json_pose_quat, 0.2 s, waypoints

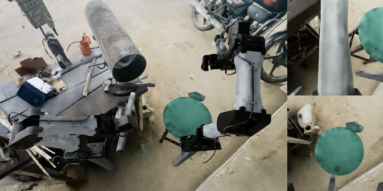R 274 -354 301, 45 2 -89, -1 -100 -3, 95. L 132 75 73, 57 -26 -78, -22 -96 16, 37. Camera -194 -8 848, 52 -2 -85, -7 -100 -2
{"right": {"position": [0.274, -0.354, 0.301], "rotation": [0.014, -0.973, 0.008, -0.229], "gripper": 0.095}, "left": {"position": [0.132, 0.075, 0.073], "rotation": [0.110, 0.941, -0.081, 0.311], "gripper": 0.037}}

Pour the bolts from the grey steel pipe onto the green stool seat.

{"left": {"position": [0.130, 0.054, 0.035], "rotation": [0.095, 0.930, -0.146, 0.322], "gripper": 0.000}}
